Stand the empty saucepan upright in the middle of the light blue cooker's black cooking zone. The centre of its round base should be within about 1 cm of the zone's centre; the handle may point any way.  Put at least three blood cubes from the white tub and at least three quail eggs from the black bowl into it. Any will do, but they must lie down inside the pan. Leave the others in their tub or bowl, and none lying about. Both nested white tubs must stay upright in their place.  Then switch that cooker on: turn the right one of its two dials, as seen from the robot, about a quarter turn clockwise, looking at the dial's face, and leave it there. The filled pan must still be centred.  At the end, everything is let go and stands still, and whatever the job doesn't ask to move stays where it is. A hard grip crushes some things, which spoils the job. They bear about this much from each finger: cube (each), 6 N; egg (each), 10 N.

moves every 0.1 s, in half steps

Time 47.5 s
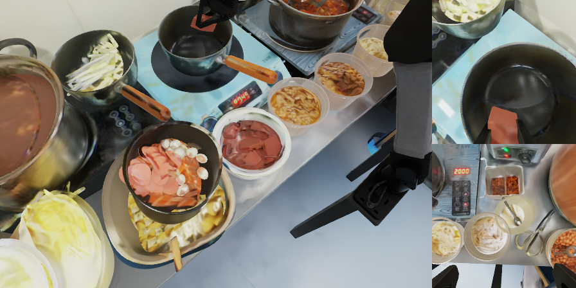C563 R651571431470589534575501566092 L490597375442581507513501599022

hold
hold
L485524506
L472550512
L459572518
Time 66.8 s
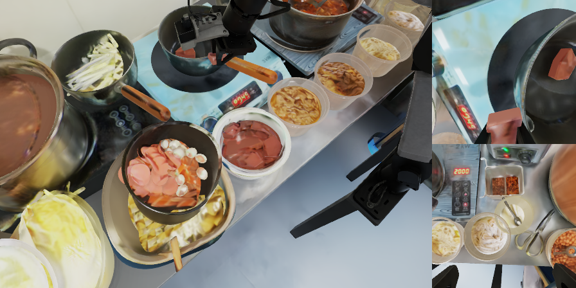C563 R651571431470589534575501566092 L499608359466594508472482594022

L455424611519560544500
L458424608521554544500
L460426599520548540500
L459434582519536536500
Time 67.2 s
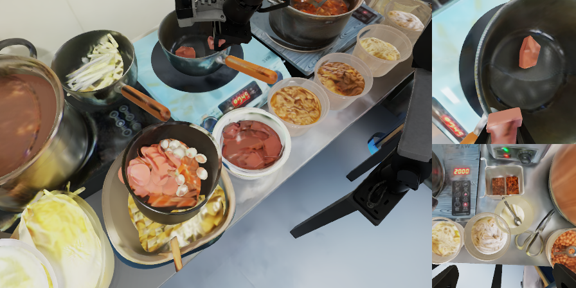C563 R651571431470589534575501566092 L499605367463591519494478597022

L459436574518530534500
L460444572518528534500
L463448573518526532500
L463448575518526532500
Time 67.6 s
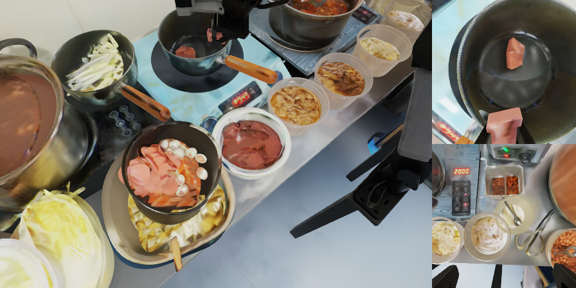C563 R651571431470589534575501566092 L498604370462590523504477597022

L463448573517526530500
L461446574520526532500
L462442569520524532500
L464442564519518530500
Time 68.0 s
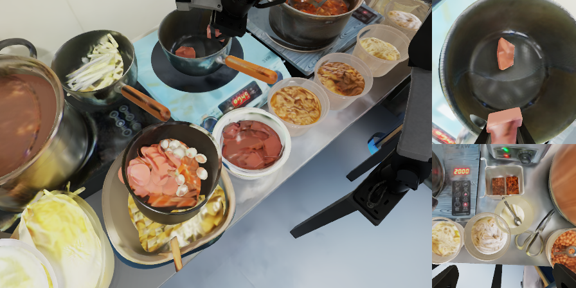C563 R651571431470589534575501566092 L498604373462589526511477597022

L465444560518514528500
L465446558518512528500
L465448554518512528500
L465450554518512526500
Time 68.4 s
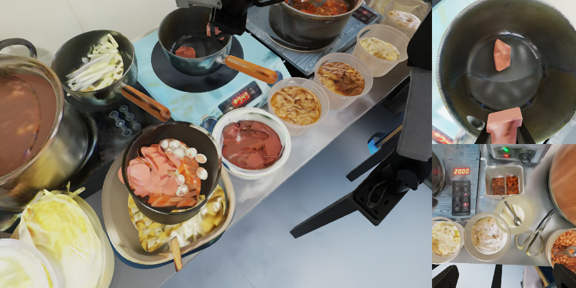C563 R651571431470589534575501566092 L498603374462589527513477596022

L465450554518510526500
L466452549518508526500
L469460538517506522500
L474470524513504517500
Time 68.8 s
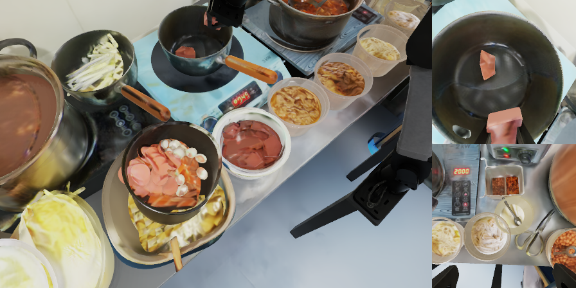C563 R651571431470589534575501566092 L496600379457585532519473595022

L479476514510500512500
L486482508507500509500
L490488503504498505500
L494490502
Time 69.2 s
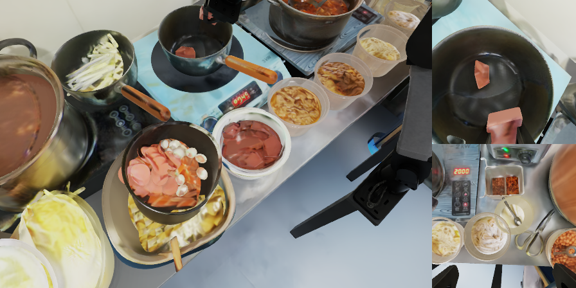C563 R651571431470589534575501566092 L494598380454582535520471594022

L498494499
L499496498
L499496498
L499496498
hold
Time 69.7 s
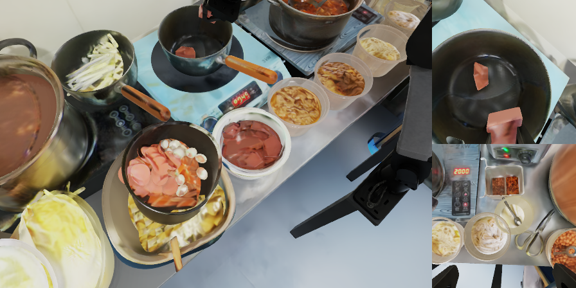C563 R651571431470589534575501566092 L494597381454581536521471593022

hold
L501502496
L501502496
L501502498
L501502498
hold
L501502498
L503504497
L503504497
L490530507
L478556517
L476560519
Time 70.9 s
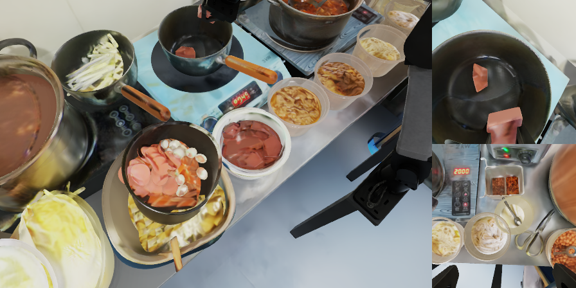C563 R651571431470589534575501566092 L492599382454581535521471593022

L466578526
L462584527
L459588531
L466574526
